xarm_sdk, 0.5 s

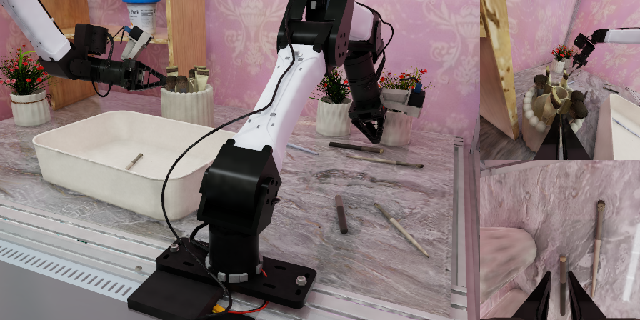R 547 -397 41, 21 -29 -93, -98 -3 -21, 25. L 468 96 132, 42 -89 -16, -84 -45 30, 4. Camera -438 -509 378, 84 38 -39, 41 -91 0
right.set_servo_cartesian([547.3, -397.3, 41.1, -167.3, -16.8, -92.2])
right.set_gripper_position(231)
left.set_servo_cartesian([467.9, 95.7, 131.8, 118.0, -70.1, -1.6])
left.set_gripper_position(35)

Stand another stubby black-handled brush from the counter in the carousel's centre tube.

right.set_servo_cartesian([546.0, -397.7, 14.5, -167.4, -17.0, -92.7])
right.set_gripper_position(235)
left.set_servo_cartesian([465.8, 95.8, 118.0, 119.0, -67.2, -2.5])
left.set_gripper_position(44)
